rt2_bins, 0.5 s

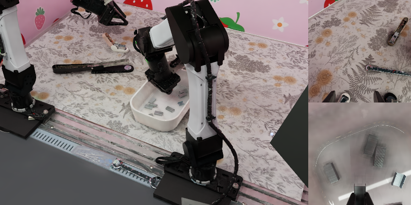R 247 -86 41, 33 -7 -94, -40 -91 -7, 11. L 408 166 156, 49 -65 -58, -79 -62 2, 47. Camera -535 -444 795, 65 34 -69, 45 -89 -2

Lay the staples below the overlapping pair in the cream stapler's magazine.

0 132 141 165 134 120 168 233 128 128 128 128 128 128 130
